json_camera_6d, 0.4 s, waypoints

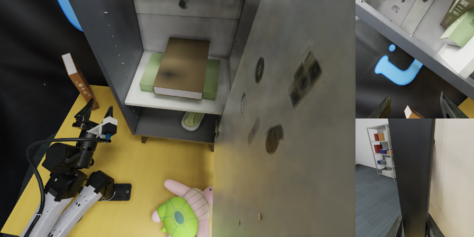R 153 176 296, -90 38 -23, -44 -75 50, 28. L -248 -40 591, 24 -93 27, 60 36 71, 61. Camera 834, -2 -55 -84
{"right": {"position": [0.153, 0.176, 0.296], "rotation": [-0.019, -0.547, -0.837, -0.441, -0.746, 0.499], "gripper": 0.028}, "left": {"position": [-0.248, -0.040, 0.591], "rotation": [0.763, 0.014, -0.646, 0.598, 0.362, 0.715], "gripper": 0.061}}

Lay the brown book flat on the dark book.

{"right": {"position": [0.153, 0.179, 0.297], "rotation": [-0.018, -0.537, -0.844, -0.435, -0.756, 0.490], "gripper": 0.000}, "left": {"position": [-0.310, -0.074, 0.702], "rotation": [0.537, -0.364, -0.761, 0.838, 0.134, 0.528], "gripper": 0.062}}
